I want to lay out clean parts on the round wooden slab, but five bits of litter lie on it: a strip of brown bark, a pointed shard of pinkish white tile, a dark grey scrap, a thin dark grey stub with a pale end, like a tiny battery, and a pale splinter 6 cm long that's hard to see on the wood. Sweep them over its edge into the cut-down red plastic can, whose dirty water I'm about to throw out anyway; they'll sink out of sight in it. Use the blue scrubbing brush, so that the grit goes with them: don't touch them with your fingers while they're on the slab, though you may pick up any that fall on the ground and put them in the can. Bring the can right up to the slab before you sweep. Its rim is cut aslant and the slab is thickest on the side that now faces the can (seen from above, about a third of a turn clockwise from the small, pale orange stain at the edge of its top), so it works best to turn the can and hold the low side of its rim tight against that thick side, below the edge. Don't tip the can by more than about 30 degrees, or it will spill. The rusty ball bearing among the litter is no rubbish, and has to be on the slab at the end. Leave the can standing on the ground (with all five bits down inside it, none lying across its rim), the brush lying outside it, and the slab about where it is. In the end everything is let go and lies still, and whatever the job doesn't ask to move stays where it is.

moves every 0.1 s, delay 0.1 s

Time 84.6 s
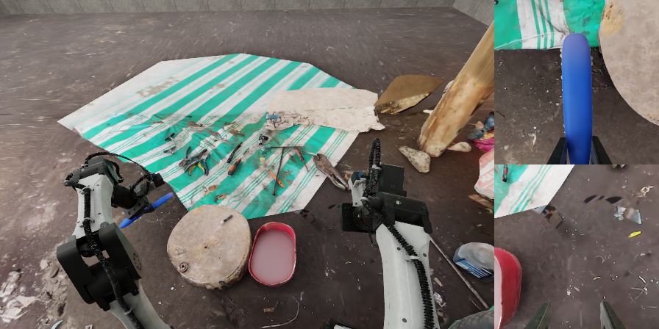C547 R565650332502589546600501495040 L420671356528592528560506420020

L558485514504494510490
L559484514504494510490
L559485514504497509490
L558487514504499507490
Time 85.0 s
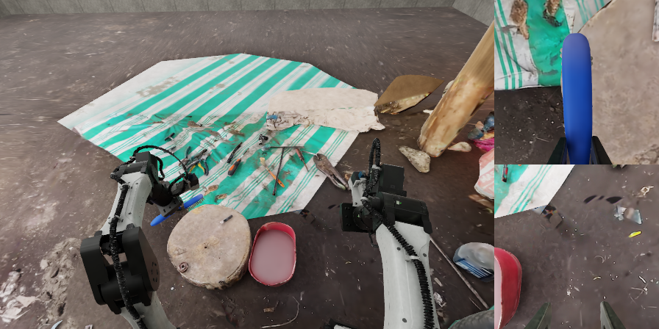C547 R565650332502589546600501495040 L444673358525594523556506417020

L546488511505500504490
L535489509505500503490
L515488508505497503490
L502488508505496503490
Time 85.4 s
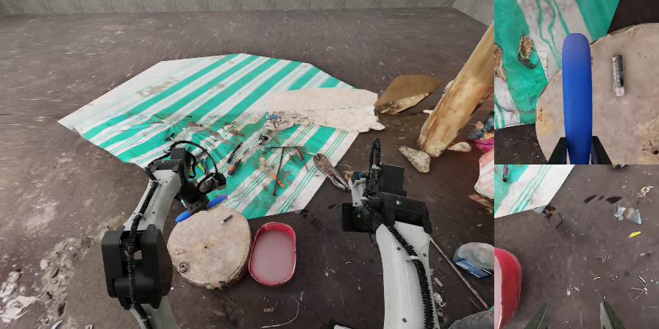C547 R565650332502589546600501495040 L460673359526594520550505414020

L495488509506495503490
L494488509506496504490
L495488509506496504490
L495488508506496504490
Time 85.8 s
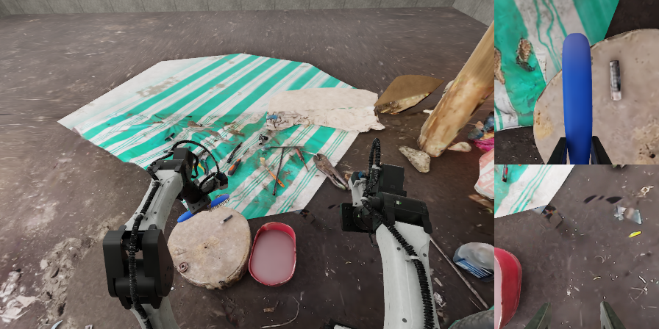C547 R565650332502589546600501495040 L460673359526594521552505414020

L495488508506497503490
L497488506505498502490
L499488504504499501490
L500489502504500501490
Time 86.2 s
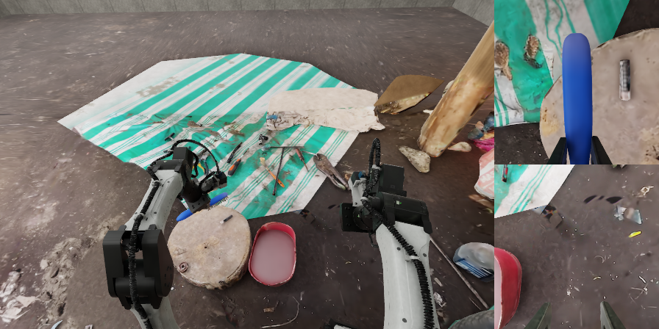C547 R565650332502589546600501495040 L459673361523595523554508416020

L501490502503500501490
L501493502
L501497501
hold
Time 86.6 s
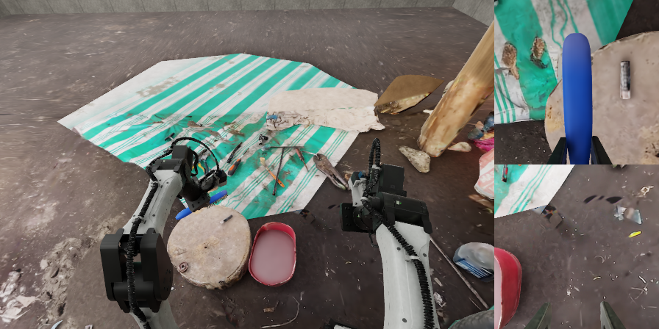C547 R565650332502589546600501495040 L459671361522594526554511416020

hold
hold
hold
hold
hold
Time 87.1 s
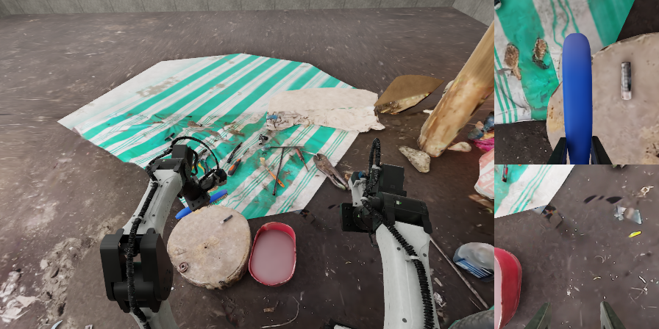C547 R565650332502589546600501495040 L459670361522594526554511416020

hold
L500515506504499502490
L499528512510498504490
L502539502506498504490
L504541492501499503490
L502529492500499502490
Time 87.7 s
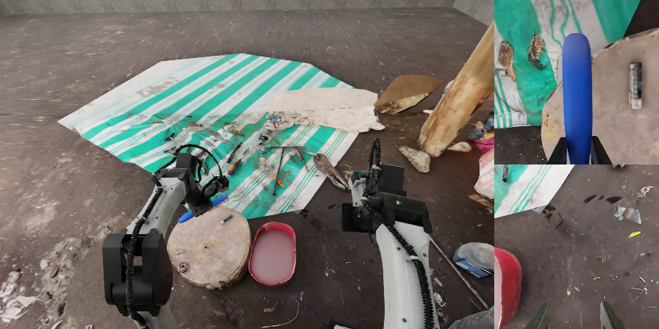C547 R565650332502589546600501495040 L460680360519594528554514417020

L500521491500498502490
L500516482497497502490
L502515472493497503490
L507510471493497503490
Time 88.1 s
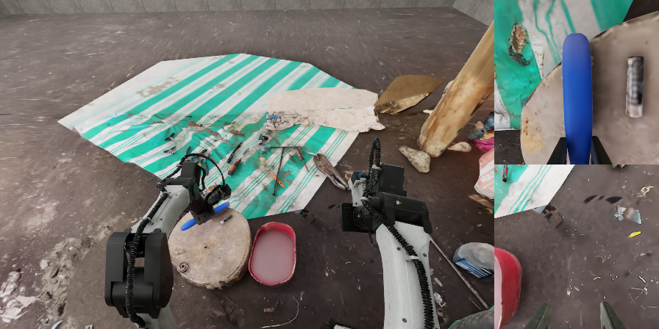C547 R565650332502589546600501495040 L460685357516595527555514418020

L511507471494497503490
L514505471496496502490
L516503471498496502490
L515505463496495502490
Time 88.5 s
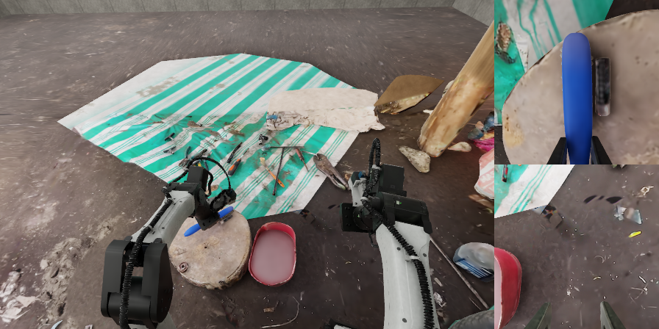C547 R565650332502589546600501495040 L465684351514595527556514419020

L514507457493495503490
L512508455493494503490
L511509455493493503490
L510510451492490504490
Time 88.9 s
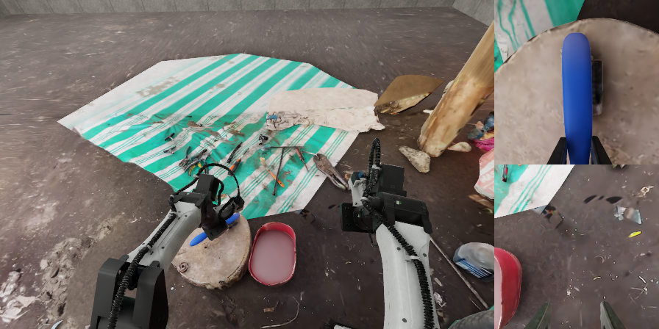C547 R565650332502589546600501495040 L471681342512595529559517421020

L509511448490489505490
L513512438489488506490
L513509433490487507490
L521509416484494505490
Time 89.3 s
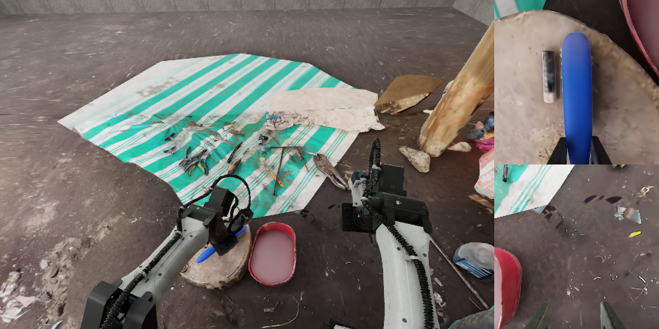C547 R565650332502589546600501495040 L480681327509596526563515424020

L525510402478500504490
L524493418477505498490
L521475438479508493490
L499460485488499488490
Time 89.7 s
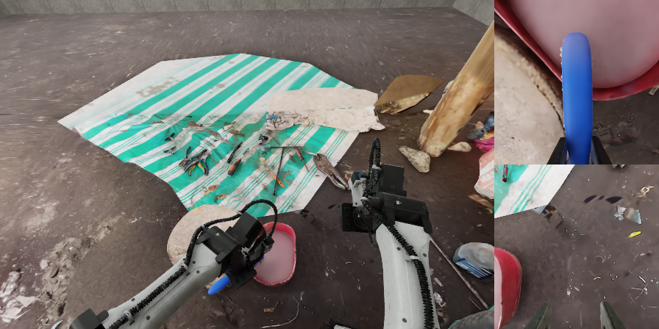C547 R565650332502589546600501495040 L491677305512599511556502417020

L484451521498491484490
L454474535497483489490
L435499531492481495490
L426515523487482497490
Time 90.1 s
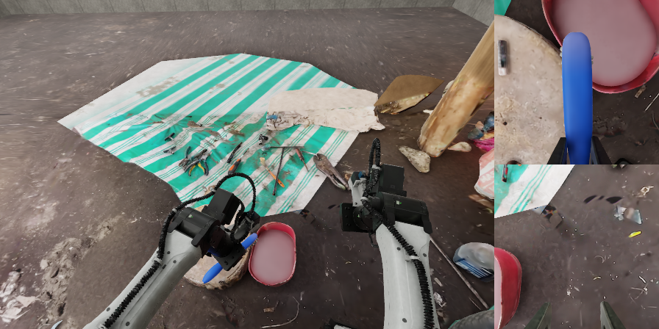C547 R565650332502589546600501495040 L480664317523595519573496431020

L426518522487482497490
L428515525490484495490
L430512526492486494490
L432513527495494493490
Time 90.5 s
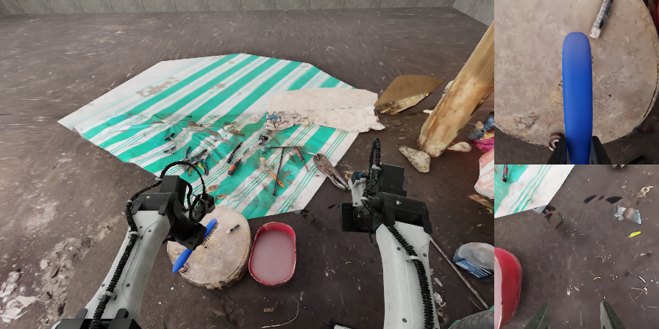C547 R565650332502589546600501495040 L452667328519597518589491454020

L434515526497500492490
L437520520500512490490
L439523515502521489490
L440528510505531488490
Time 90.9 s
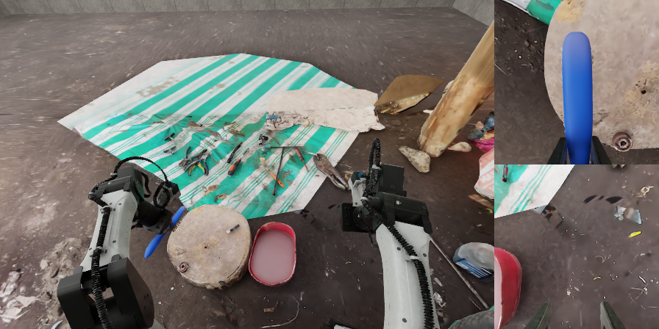C547 R565650332502589546600501495040 L427671339521596520589489456020

L441531506507537487490
L426534522515535497490
L410535539522532505490
L428543533520524506490
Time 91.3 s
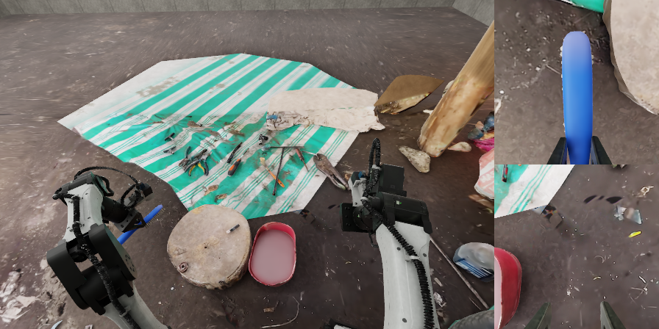C547 R565650332502589546600501495040 L399679349526593525574497433020

L450553523514518504490
L489558500503512497490
L509557490497508492490
L517545486495505491490
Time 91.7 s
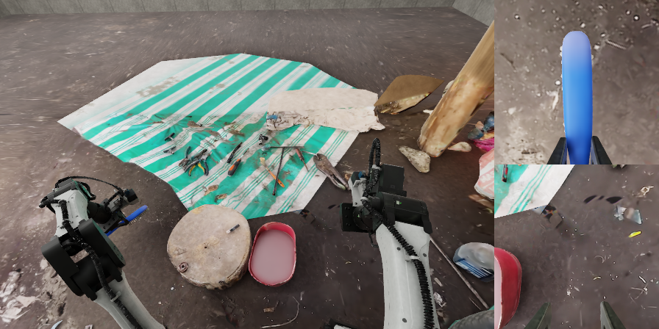C547 R565650332502589546600501495040 L385691353523592531566508425020

L516536486494504492490
L513527490496503493490
L511524492496503494490
L512523491496503493490
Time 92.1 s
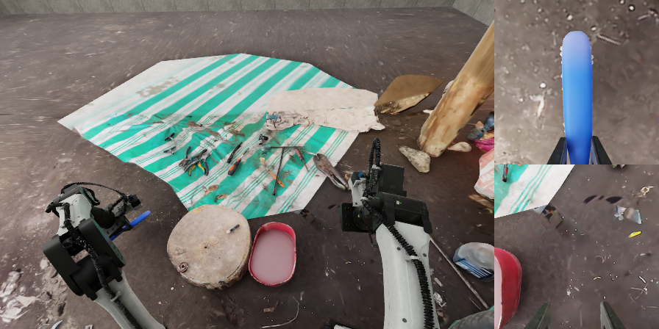C547 R565650332502589546600501495040 L387694352525592529565506425020

L512522491496503493490
L512522491496503493490
L512522491496502493490
L511520492496502494490
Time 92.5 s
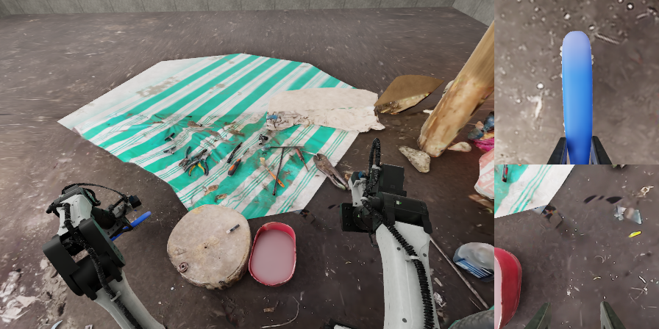C547 R565650332502589546600501495040 L387696351526593527564504424020

L508514495497501495490
L505505499499501497490
L503499500
L502498500
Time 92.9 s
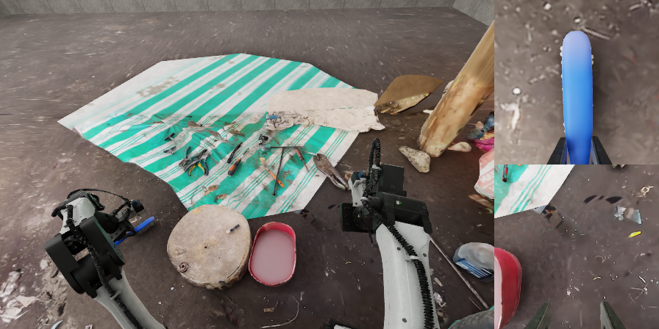C547 R565650332502589546600501495040 L389700350529592524564500423020

L502498500
L502498500
L501499499
hold
